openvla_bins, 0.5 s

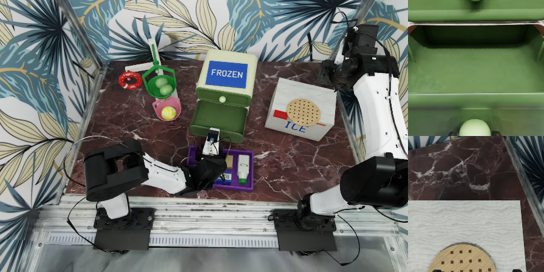R 399 -185 725, 21 -16 96, 95 27 -16, 50. L 39 14 822, 22 -71 67, 98 19 -12, 23. Camera 844, -2 -48 -88

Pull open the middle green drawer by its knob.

128 128 128 128 128 128 144 127 146 117 129 131 133 48
